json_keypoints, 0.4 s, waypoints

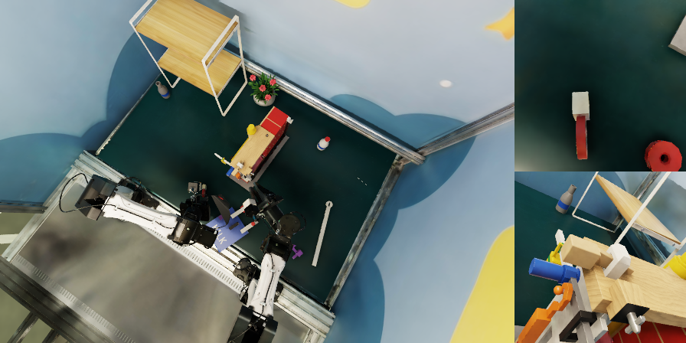R 277 -115 199, 39 91 -13, 80 -27 53, 19. L 144 43 89, 58 25 -78, 45 -89 5, 30. Camera 183 -180 1007, 18 11 -98, 53 -84 1
{"right": {"points": [230.1, -224.7, 214.2, 261.5, -110.1, 188.6, 292.5, -120.5, 209.3]}, "left": {"points": [75.2, 13.3, 182.6, 155.5, 20.9, 90.3, 133.1, 65.0, 87.8]}}

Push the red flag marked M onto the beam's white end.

{"right": {"points": [230.1, -224.7, 214.1, 261.5, -110.1, 188.5, 292.4, -120.4, 209.1]}, "left": {"points": [69.2, 12.1, 184.7, 143.0, 26.7, 87.9, 118.6, 69.2, 88.2]}}
